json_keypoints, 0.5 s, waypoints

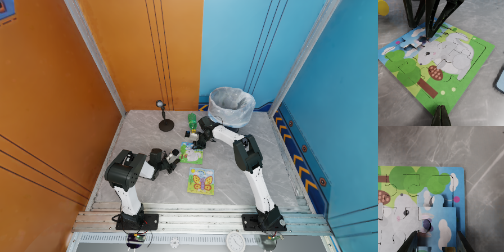R 431 25 26, 5 54 -84, 99 -11 -1, 41. L 326 122 17, 49 -71 -51, -83 -56 -2, 0. Camera -122 48 897, 64 1 -77, 1 -100 -1
{"right": {"points": [425.5, -39.5, 126.8, 401.2, 28.4, 26.1, 461.5, 21.6, 25.4]}, "left": {"points": [267.0, 206.8, 78.7, 317.2, 116.2, 17.3, 333.8, 127.4, 17.6]}}

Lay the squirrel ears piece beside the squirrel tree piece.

{"right": {"points": [424.2, -40.1, 124.3, 400.3, 27.3, 23.5, 459.0, 20.7, 22.5]}, "left": {"points": [261.8, 208.9, 70.9, 309.7, 120.8, 4.3, 326.1, 132.3, 3.9]}}
